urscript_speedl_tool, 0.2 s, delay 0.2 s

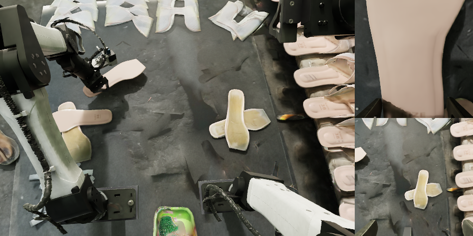R 210 246 235, -1 88 47, 100 -2 6, 94. L -271 683 360, 23 97 8, 64 -9 -77, 72. Camera 749, 3 95 30, 100 -3 0

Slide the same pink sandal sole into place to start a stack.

speedl(in_tool([0.000, 0.000, 0.000, 0.00, 0.00, 0.00]), a=5) # right
rq_move(0) # right
speedl(in_tool([0.004, 0.242, 0.008, 0.25, -0.09, -0.74]), a=5) # left
rq_move(99) # left
